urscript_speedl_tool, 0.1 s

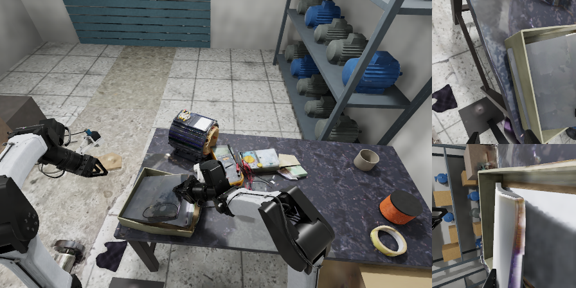R -121 701 414, -84 46 28, 46 88 -9, 14. L -384 651 455, 46 86 23, 85 -34 -40, 41. Camera 801, 2 74 67, 100 -2 0

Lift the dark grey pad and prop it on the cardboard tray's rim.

speedl(in_tool([0.001, -0.034, -0.039, -0.08, 0.00, 0.01]), a=5) # right
rq_move(255) # right
speedl(in_tool([0.005, -0.012, 0.022, -0.11, -0.11, 0.61]), a=5) # left
rq_move(119) # left
